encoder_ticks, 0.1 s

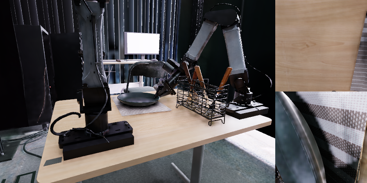R joints 30 106 42 7 -42 51, 259 -30 28, 3 78 -62, -12 -61 -78, 7. L joints -7 80 69 -70 -1 -7, 267 282 168, 17 0 -99, 0 -100 0, 25. Camera -423 365 249, 89 -38 -24, -39 -92 0
2392,3249,2524,2131,1575,2625,7,1967,2958,2836,1257,2036,1970,25

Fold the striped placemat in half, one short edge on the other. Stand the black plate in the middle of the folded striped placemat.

2388,3249,2525,2158,1591,2619,24,1967,2958,2836,1257,2036,1970,26
